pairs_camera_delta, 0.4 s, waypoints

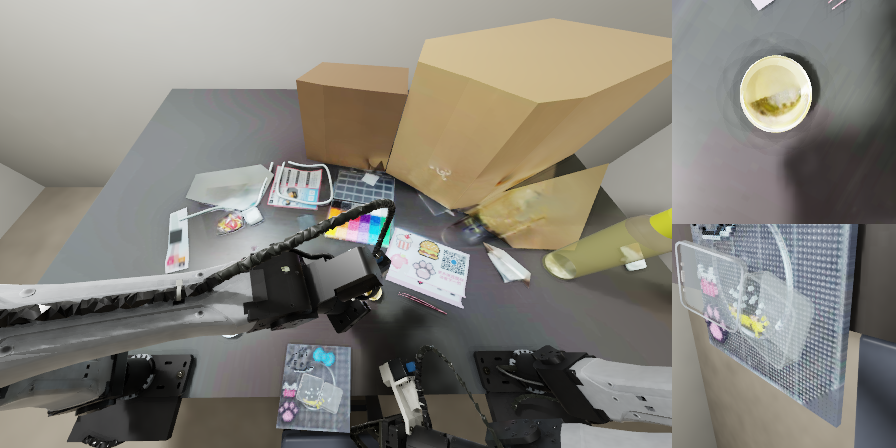R 50 354 357, -74 29 60, 66 41 62, 46. L 36 160 443, 41 36 84, 53 65 -54, 56. Camera 541, 1 -50 -87

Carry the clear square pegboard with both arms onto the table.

R: position x=+0 y=+0 z=+0 grip=-1 | L: position x=-83 y=+48 z=-48 rotation rx=-17.1 ry=+0.6 rz=-21.9 grip=+1
